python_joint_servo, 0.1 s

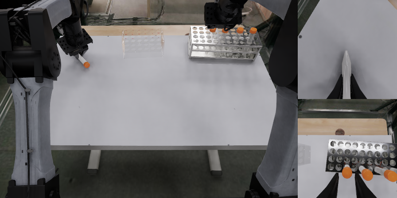R joints 3 119 105 -43 3 2, 533 -206 146, 55 -2 -84, 0 -100 2, 32. L joints 2 146 128 -60 -9 -36, 537 273 16, 19 17 -97, 62 -78 -1, 14. Camera -60 9 559, 59 0 -81, 0 -100 0
right.servo_j([0.055, 2.083, 1.830, -0.745, 0.049, 0.038])
right.gripper.move(0.032)
left.servo_j([0.031, 2.545, 2.226, -1.051, -0.159, -0.628])
left.gripper.move(0.014)

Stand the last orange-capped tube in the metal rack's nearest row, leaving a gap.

right.servo_j([0.047, 1.938, 1.795, -0.750, -0.018, 0.075])
right.gripper.move(0.056)
left.servo_j([0.037, 2.477, 2.285, -1.154, -0.117, -0.650])
left.gripper.move(0.000)
